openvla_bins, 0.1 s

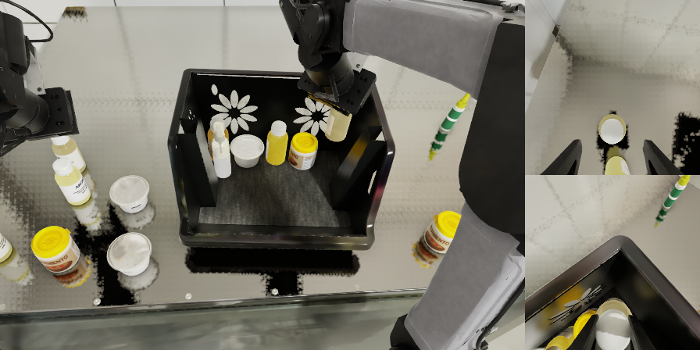R 139 -129 629, 36 12 93, 79 49 -37, 27. L -350 -84 609, -23 2 97, 95 -19 23, 58. Camera 556, 5 -64 -76

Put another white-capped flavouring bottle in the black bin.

128 128 128 128 128 128 0 128 129 128 127 128 128 162
